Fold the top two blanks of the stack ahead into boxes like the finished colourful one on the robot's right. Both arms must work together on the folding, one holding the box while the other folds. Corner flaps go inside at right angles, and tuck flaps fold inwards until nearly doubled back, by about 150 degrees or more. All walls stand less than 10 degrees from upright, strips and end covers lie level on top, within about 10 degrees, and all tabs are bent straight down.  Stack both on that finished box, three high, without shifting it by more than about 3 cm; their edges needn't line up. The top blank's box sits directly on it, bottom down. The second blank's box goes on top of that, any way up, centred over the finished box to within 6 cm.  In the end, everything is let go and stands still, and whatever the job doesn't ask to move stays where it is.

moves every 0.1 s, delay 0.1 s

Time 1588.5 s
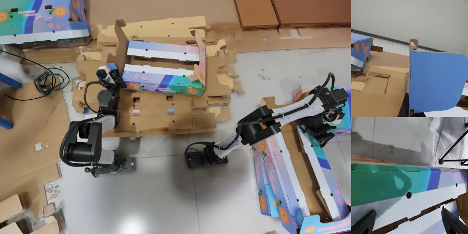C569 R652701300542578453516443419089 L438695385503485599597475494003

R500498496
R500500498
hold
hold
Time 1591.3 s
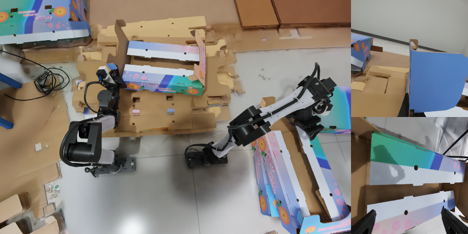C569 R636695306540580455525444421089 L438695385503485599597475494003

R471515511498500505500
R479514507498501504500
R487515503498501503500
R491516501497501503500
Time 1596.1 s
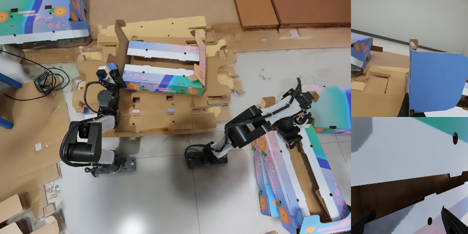C569 R630715302531580449515443419089 L438695385503485599597475493003

R500482498505504494500
R500483498504503495500
R501483498504502495500
R501484498504501495500
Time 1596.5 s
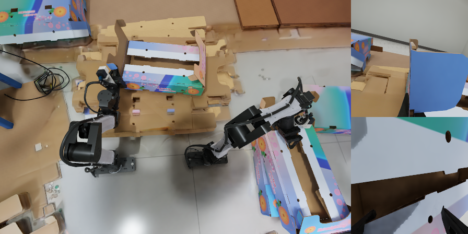C569 R629715302531580449512444418089 L438695385503485599597475493003

R501484498503501496500
R500487498503501496500
R500493499502501498500
R500498499
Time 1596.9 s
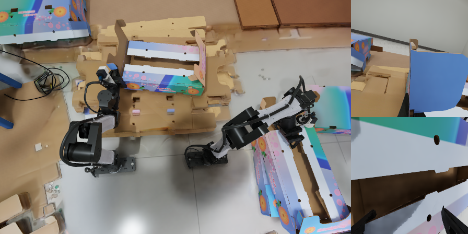C569 R630711301534580451509446417089 L438695385503485599597475493003

hold
hold
hold
hold
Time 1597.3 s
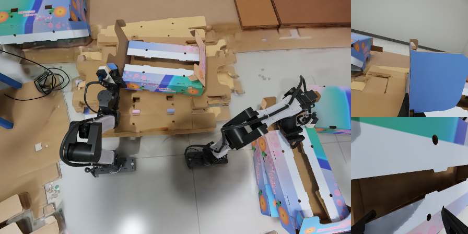C569 R629710301534581452508446416089 L438695385503485599597475493003

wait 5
R500500500
R500499500
R500498501
R500498501
R500498501
R500498501
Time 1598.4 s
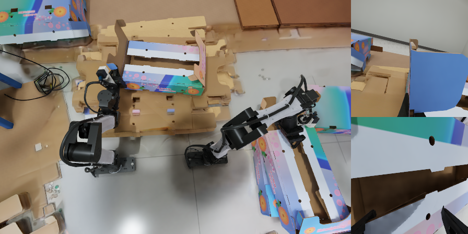C569 R629709301534581452508446416089 L438695385503485599597475493003

R500497501
R501497502
hold
R501502502
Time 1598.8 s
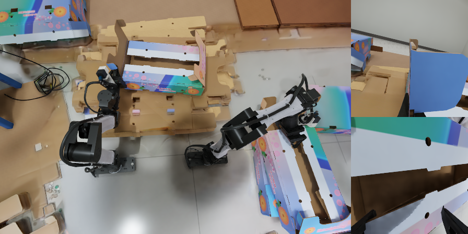C569 R629707301534581452508447416089 L438695385503485599597475493003

R500503501
R500503501
R500503501
R500502501
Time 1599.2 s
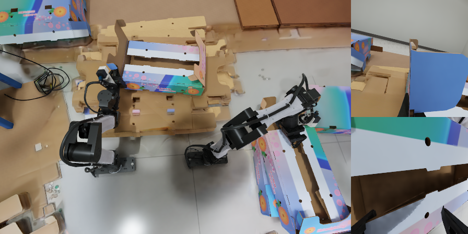C569 R629707301533581452508447416089 L438695385503485599597475493003

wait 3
R500501500
R500502502
R499502502
R499503503
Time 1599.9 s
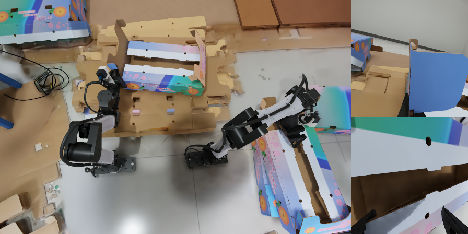C569 R629708302533581452508447416089 L438695385503485599597475493003

R497497506
R495491508
R495486511
R496483513
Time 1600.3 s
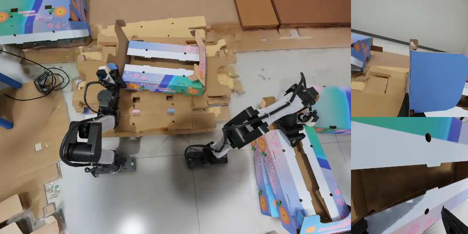C569 R628707303532581450509445417089 L438695385503485599597475493003

R496483513
R496484513
R496485513
R496485513
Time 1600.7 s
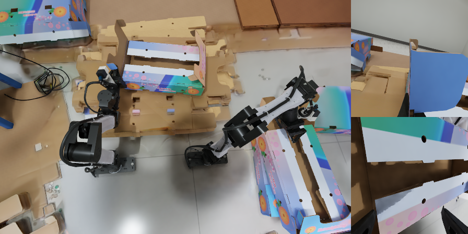C569 R626701306532581450509445417089 L438695385503485599597475493003

R498490510
R500495507
R500499504
R500500504
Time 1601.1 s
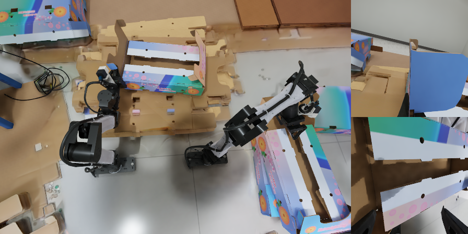C569 R625698308533581451507446416089 L438695385503485599597475493003

R500500503
hold
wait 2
R500490500501497498500
R500481499503495496500
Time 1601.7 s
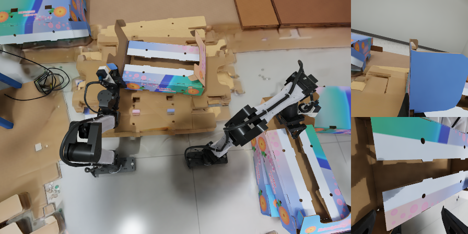C569 R625698309533581451507446416089 L438695385503485599597475493003

R499463499503492492481
R497447498503489489481
R502442507504489484475
R508446515504490482484
